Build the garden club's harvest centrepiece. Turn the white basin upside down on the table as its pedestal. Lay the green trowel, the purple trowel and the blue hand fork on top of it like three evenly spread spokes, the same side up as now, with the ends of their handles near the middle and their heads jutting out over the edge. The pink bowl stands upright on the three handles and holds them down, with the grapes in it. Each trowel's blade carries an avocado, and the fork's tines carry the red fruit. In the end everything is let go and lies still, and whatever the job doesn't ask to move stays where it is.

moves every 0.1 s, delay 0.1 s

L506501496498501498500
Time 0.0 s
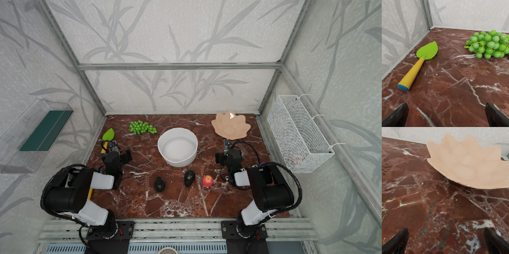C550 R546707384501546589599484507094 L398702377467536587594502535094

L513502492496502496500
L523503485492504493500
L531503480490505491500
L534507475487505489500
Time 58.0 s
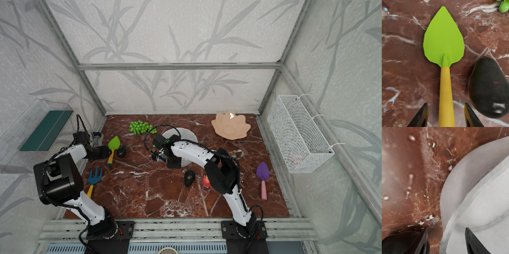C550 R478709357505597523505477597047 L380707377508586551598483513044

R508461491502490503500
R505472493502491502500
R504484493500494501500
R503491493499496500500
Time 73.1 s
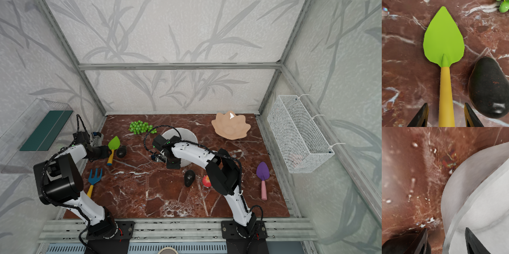C550 R476709357501597525505475597047 L380707377508586551598483513044

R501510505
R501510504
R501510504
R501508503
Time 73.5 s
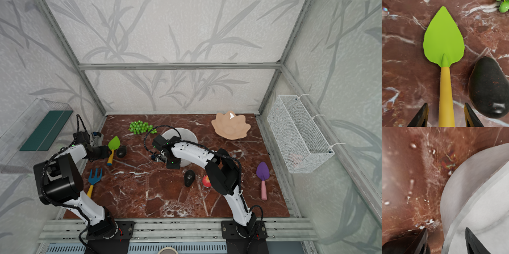C550 R476710358502597525506475597047 L380707377508586551598483513044

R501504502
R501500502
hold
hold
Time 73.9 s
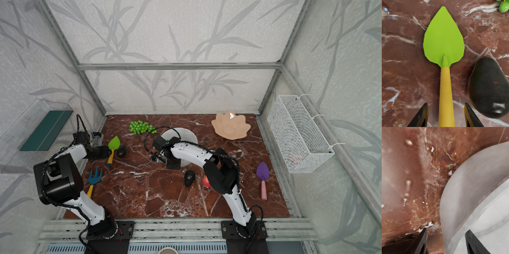C550 R476712358503597525505475597047 L380707377508586551598483513044

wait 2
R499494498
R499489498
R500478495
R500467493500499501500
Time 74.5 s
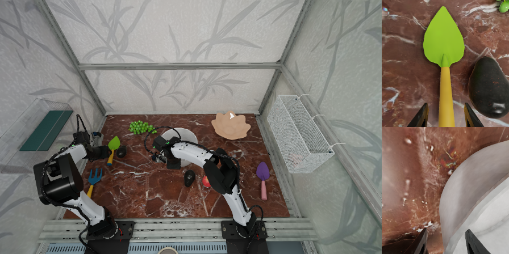C550 R476712358504597525505475597047 L380707377508586551598483513044

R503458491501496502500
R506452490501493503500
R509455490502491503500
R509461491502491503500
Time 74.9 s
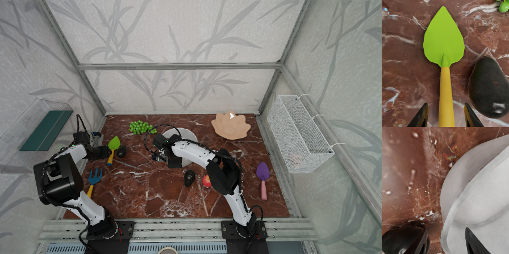C550 R478706357504597524502476597047 L380707377508586551598483513044

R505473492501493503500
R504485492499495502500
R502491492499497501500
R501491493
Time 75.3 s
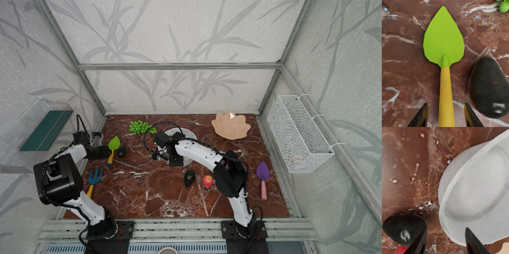C550 R480700356502596527496473596047 L380707377508586551598483513044

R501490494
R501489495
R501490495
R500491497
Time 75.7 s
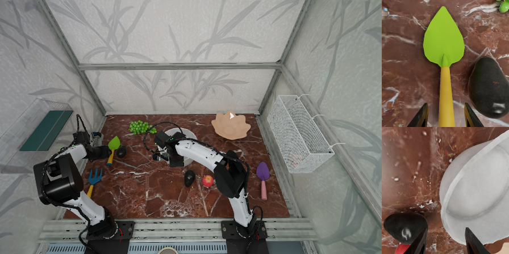C550 R480699355501596526495474596047 L380707377508586551598483513044

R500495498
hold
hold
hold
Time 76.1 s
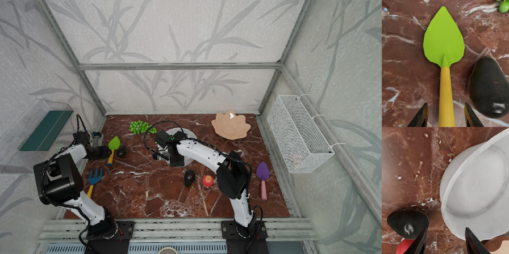C550 R480697355500596526496474596047 L380707377508586551598483513044

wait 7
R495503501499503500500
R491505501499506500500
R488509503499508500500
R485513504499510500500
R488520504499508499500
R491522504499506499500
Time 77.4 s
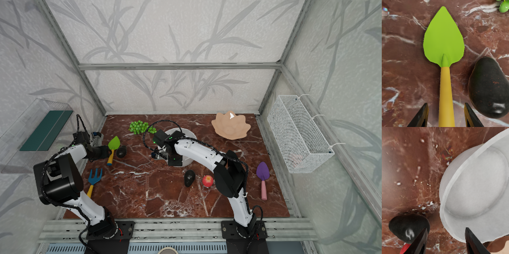C550 R478699355501597525502475597047 L380707377508586551598483513044

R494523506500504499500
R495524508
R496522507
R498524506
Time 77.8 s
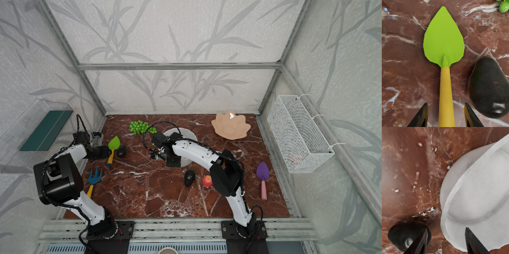C550 R476702356501597525504475597047 L380707377508586551598483513044

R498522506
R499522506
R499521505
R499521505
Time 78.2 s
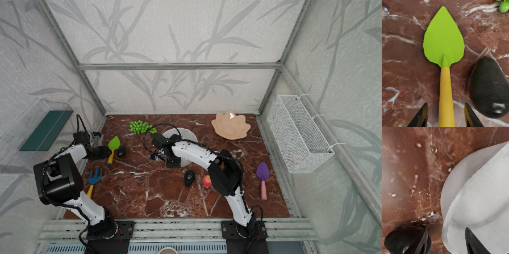C550 R476705356501597525504475597047 L380707377508586551598483513044

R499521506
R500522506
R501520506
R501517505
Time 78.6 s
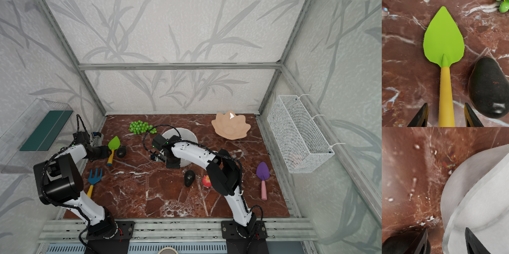C550 R475708357501597525504475597047 L380707377508586551598483513044

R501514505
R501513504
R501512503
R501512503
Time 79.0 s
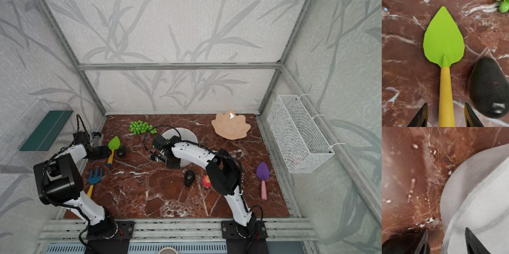C550 R475709357501597525505475597047 L380707377508586551598483513044

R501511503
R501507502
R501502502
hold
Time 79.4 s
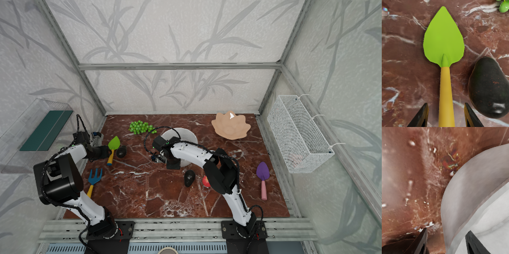C550 R476712358503597524504475597047 L380707377508586551598483513044

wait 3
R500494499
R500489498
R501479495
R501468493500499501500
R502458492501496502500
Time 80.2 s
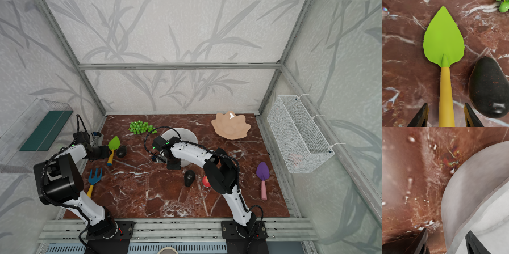C550 R477712357505597524504476597047 L380707377508586551598483513044

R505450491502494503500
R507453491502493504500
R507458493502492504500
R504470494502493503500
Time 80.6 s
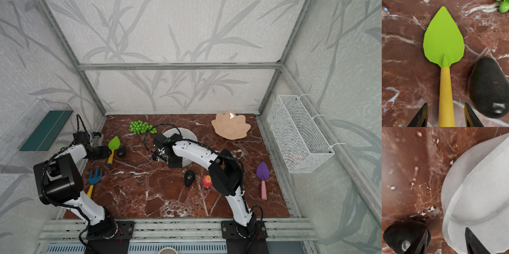C550 R479704356504597524501475597047 L380707377508586551598483513044

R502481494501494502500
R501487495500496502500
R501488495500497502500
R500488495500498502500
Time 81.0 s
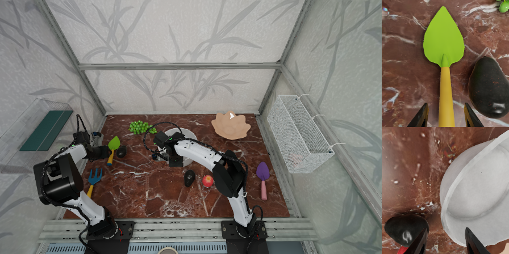C550 R479701355502597526498474597047 L380707377508586551598483513044

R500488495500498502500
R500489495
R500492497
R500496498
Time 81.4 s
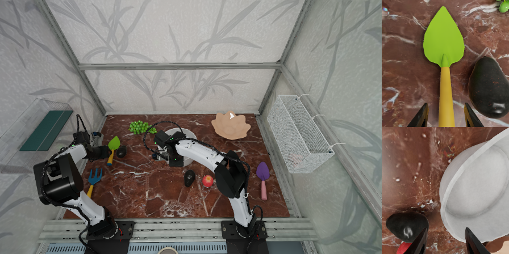C550 R480698355501596526497474596047 L380707377508586551598483513044

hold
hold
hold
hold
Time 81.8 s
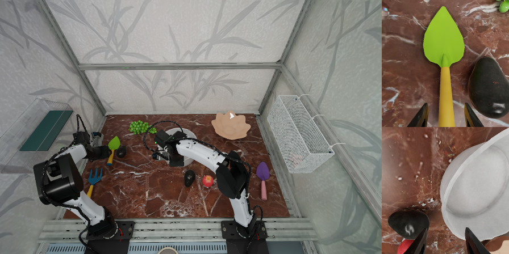C550 R480697354500597526497474597047 L380707377508586551598483513044

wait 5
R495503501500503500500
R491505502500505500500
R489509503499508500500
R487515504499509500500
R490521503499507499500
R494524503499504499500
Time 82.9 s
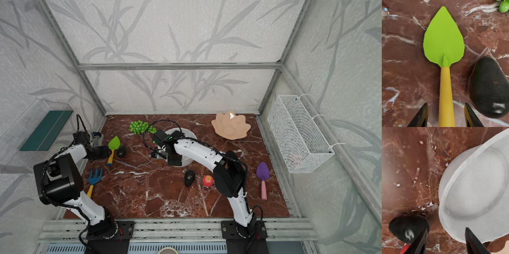C550 R478698356501597526502474597047 L380707377508586551598483513044

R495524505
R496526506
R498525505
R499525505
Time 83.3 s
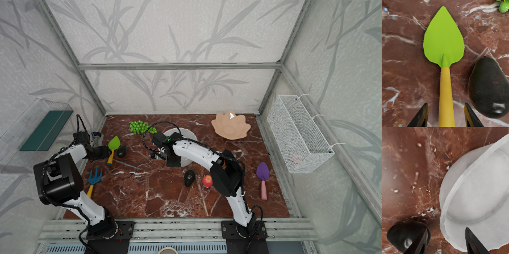C550 R476702356501597526504474597047 L380707377508586551598483513044

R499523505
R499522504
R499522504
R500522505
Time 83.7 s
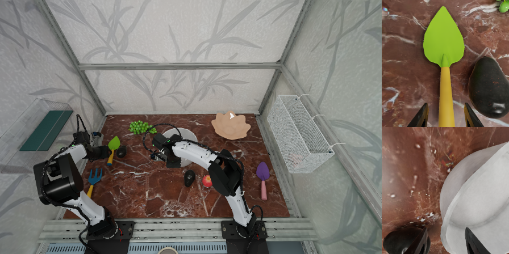C550 R476705357500597526504474597047 L380707377508586551598483513044

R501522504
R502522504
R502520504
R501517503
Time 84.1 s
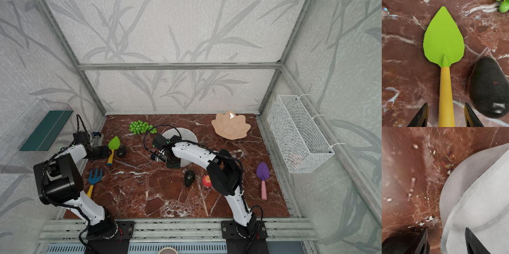C550 R476708357500597526504474596047 L380707377508586551598483513044

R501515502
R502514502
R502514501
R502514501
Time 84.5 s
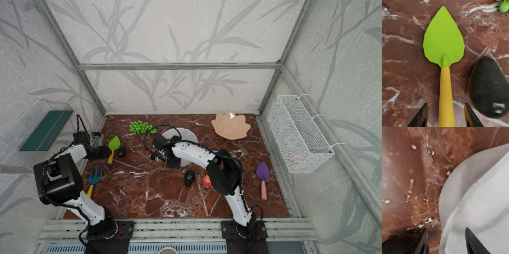C550 R475709358500597526505474596047 L380707377508586551598483513044

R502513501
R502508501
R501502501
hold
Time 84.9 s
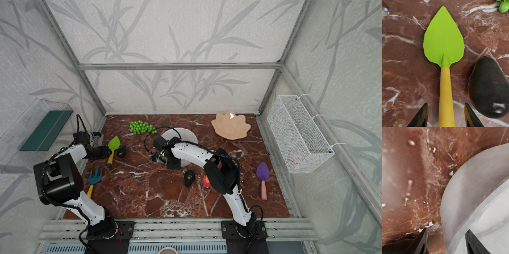C550 R476712358502597525505475597047 L380707377508586551598483513044

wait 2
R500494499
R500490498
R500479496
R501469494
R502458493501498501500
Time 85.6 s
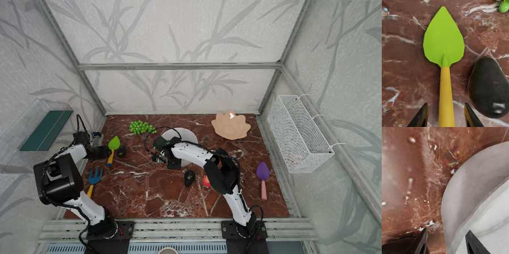C550 R477712357503597524504476597047 L380707377508586551598483513044

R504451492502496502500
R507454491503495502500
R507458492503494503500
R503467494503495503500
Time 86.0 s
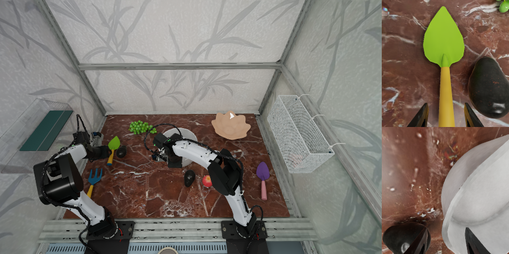C550 R479704356503597524502476597047 L380707377508586551598483513044

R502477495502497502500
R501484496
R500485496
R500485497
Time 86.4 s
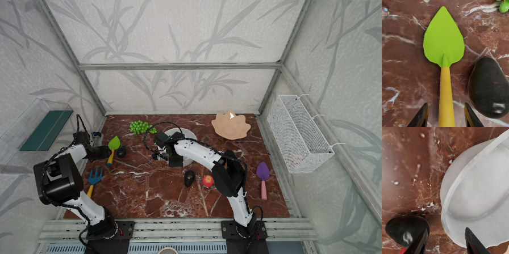C550 R479701356502597525499475597047 L380707377508586551598483513044

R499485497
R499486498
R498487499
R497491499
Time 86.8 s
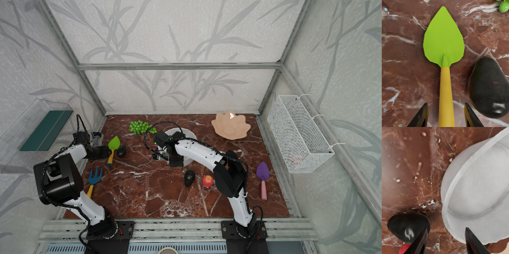C550 R480699355502597525499475597047 L380707377508586551598483513044

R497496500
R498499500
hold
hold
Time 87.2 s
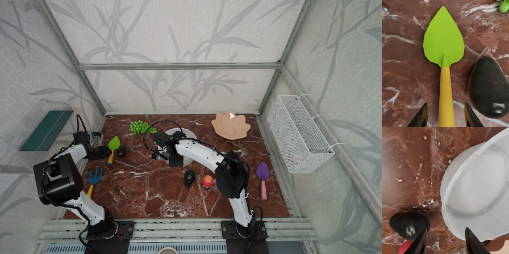C550 R479697355501597526499474597047 L380707377508586551598483513044

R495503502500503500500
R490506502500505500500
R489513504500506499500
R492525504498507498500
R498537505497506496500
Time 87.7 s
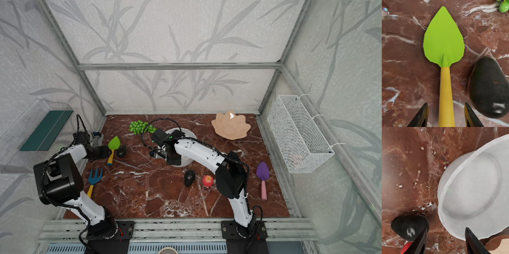C550 R476695355498596528502472596047 L380707377508586551598483513044

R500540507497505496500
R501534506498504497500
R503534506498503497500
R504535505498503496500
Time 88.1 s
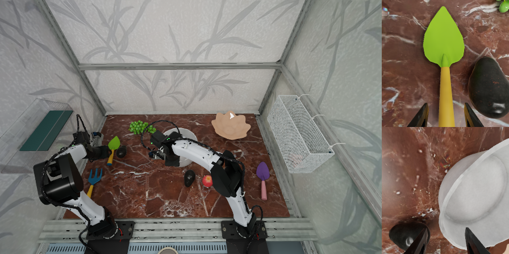C550 R475699356499596527504473596047 L380707377508586551598483513044

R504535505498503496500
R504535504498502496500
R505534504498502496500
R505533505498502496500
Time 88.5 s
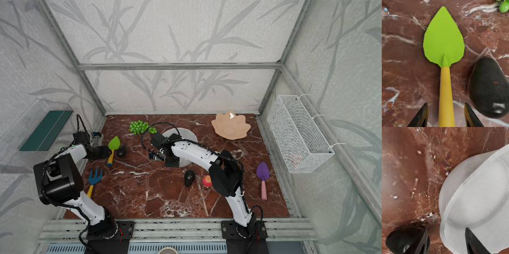C550 R474703357499596527504473596047 L380707377508586551598483513044

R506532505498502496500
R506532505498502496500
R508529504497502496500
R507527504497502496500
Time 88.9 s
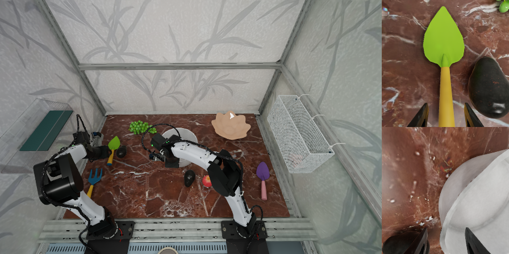C550 R474705357499596528504472596047 L380707377508586551598483513044

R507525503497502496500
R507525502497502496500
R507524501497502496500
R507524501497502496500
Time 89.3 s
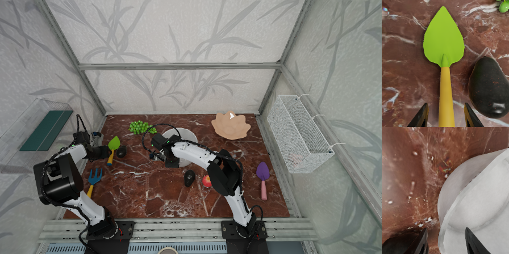C550 R474706358499596528504472596047 L380707377508586551598483513044

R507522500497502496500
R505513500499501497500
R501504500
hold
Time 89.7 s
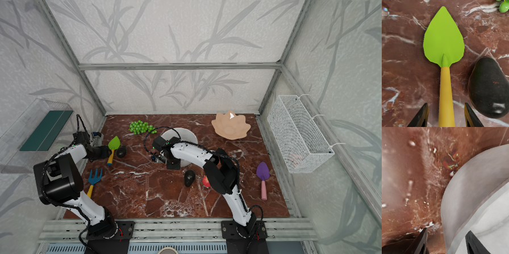C550 R476712358503597525504475597047 L380707377508586551598483513044

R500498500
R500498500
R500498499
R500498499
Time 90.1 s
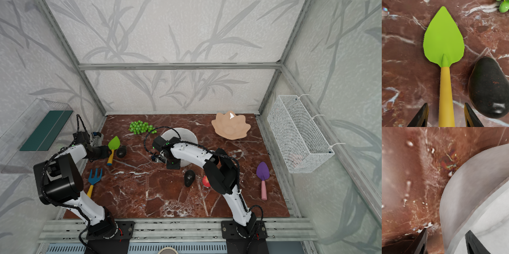C550 R476712358503597526505474596047 L380707377508586551598483513044

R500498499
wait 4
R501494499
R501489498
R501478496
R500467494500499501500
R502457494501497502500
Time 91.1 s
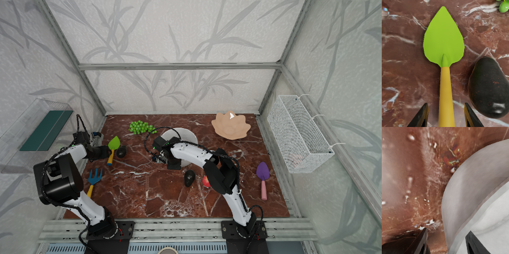C550 R477712357505597524505476597047 L380707377508586551598483513044

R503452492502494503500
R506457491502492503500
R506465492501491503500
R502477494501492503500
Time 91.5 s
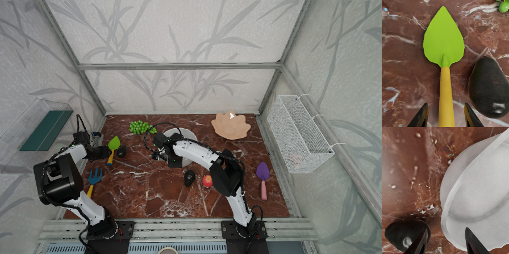C550 R479702356503597525502475597047 L380707377508586551598483513044

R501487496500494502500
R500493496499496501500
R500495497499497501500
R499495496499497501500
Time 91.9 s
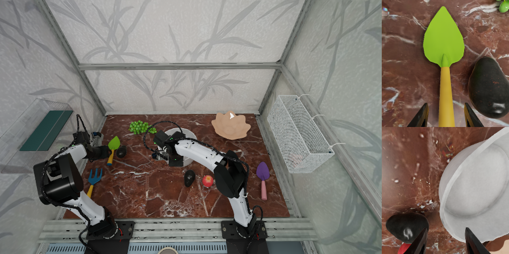C550 R480699355502596527499473596047 L380707377508586551598483513044

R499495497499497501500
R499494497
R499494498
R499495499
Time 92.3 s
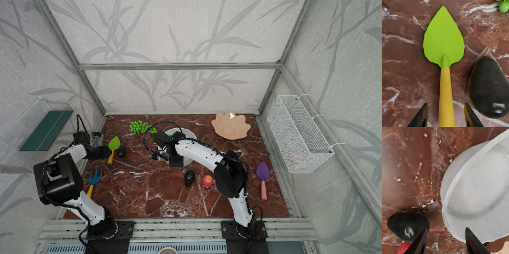C550 R480699355502597525497475597047 L380707377508586551598483513044

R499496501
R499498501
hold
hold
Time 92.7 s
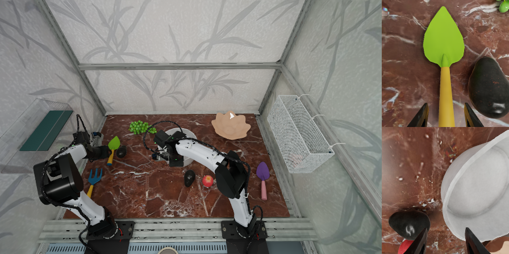C550 R480698354501597525497475597047 L380707377508586551598483513044

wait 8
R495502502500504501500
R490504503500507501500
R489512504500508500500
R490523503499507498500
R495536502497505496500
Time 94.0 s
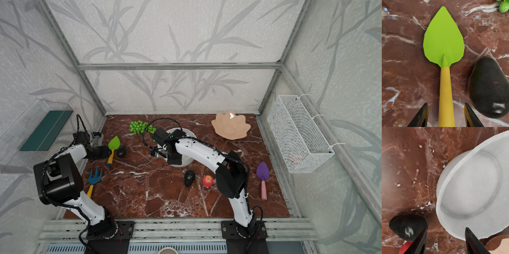C550 R477695356498596528502473596047 L380707377508586551598483513044

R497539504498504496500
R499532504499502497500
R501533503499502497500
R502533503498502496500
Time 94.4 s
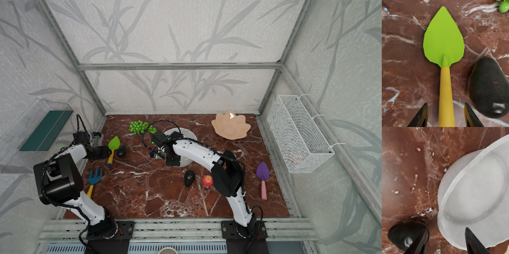C550 R475700357499596527504473596047 L380707377508586551598483513044

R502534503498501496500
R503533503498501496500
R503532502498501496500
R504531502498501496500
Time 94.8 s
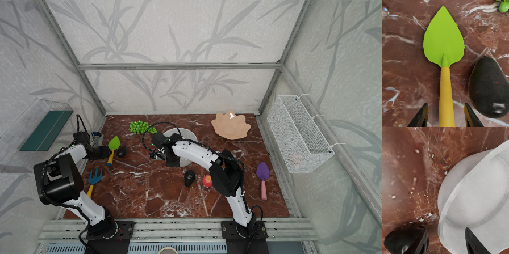C550 R475703357498596527504473596047 L380707377508586551598483513044

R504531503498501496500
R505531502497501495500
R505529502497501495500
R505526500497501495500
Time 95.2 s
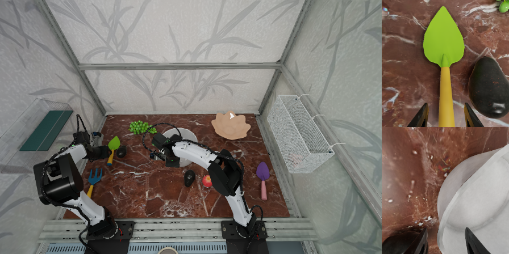C550 R474706358498596527505473596047 L380707377508586551598483513044

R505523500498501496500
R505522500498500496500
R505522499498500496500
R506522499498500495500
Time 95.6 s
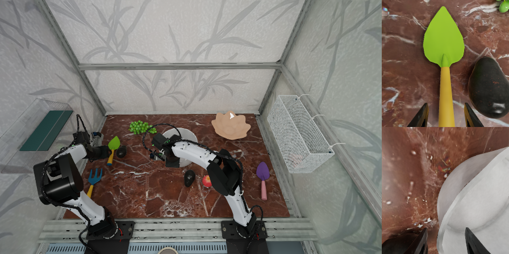C550 R474707358498596527505473596047 L380707377508586551598483513044

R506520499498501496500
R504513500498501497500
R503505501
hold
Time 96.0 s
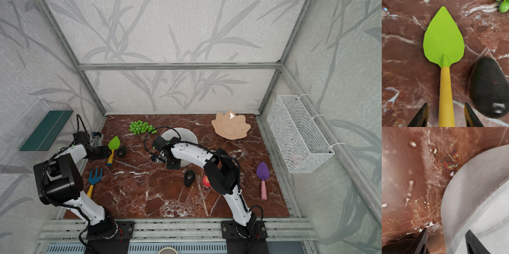C550 R476712358502597525504475597047 L380707377508586551598483513044

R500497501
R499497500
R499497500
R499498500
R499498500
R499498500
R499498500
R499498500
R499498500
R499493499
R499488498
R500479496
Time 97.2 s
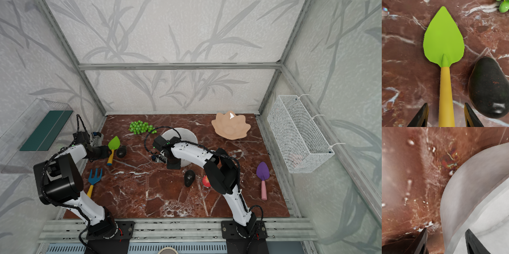C550 R476712358502597525505475597047 L380707377508586551598483513044

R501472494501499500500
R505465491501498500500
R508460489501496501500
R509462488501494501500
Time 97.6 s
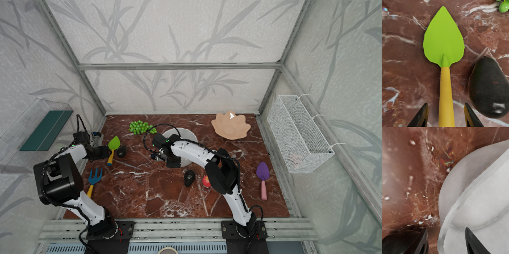C550 R477707358504597524504476597047 L380707377508586551598483513044

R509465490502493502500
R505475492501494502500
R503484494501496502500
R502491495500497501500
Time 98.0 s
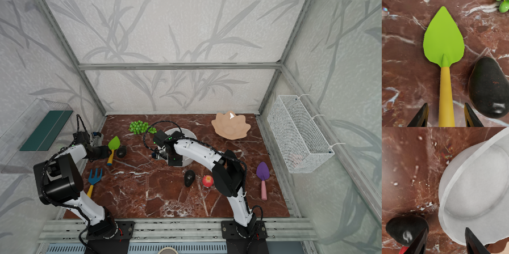C550 R479699356502597525500475597047 L380707377508586551598483513044

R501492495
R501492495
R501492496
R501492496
